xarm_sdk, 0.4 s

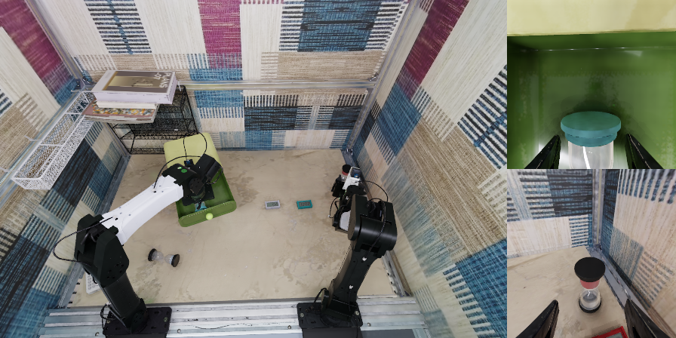R 467 -470 113, 92 -34 -18, -35 -94 1, 66. L 364 131 179, 42 16 -89, 31 -95 -2, 60. Camera -109 -60 904, 63 -2 -78, -3 -100 0
right.set_servo_cartesian([466.6, -469.5, 113.0, 178.2, -79.8, -18.5])
right.set_gripper_position(598)
left.set_servo_cartesian([363.9, 130.8, 178.8, -178.6, -26.8, 17.6])
left.set_gripper_position(545)

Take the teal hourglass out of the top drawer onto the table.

right.set_servo_cartesian([466.6, -469.5, 112.7, 178.2, -79.7, -18.5])
right.set_gripper_position(601)
left.set_servo_cartesian([363.5, 131.2, 183.6, -179.2, -27.2, 17.9])
left.set_gripper_position(541)
